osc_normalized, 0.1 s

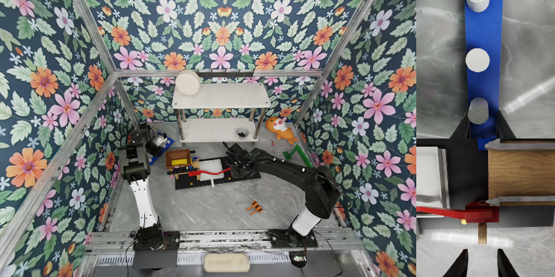R 290 -86 107, 29 2 -96, 11 -99 2, 33. L 477 384 15, 20 -14 -97, -56 -83 1, 28. Camera -125 84 908, 63 -1 -78, -2 -100 0

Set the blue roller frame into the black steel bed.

[0.000, 0.000, 0.000, 0.000, 0.000, 0.000, 0.29, -0.004, 0.000, -0.002, 0.000, 0.000, 0.000, 0.75]
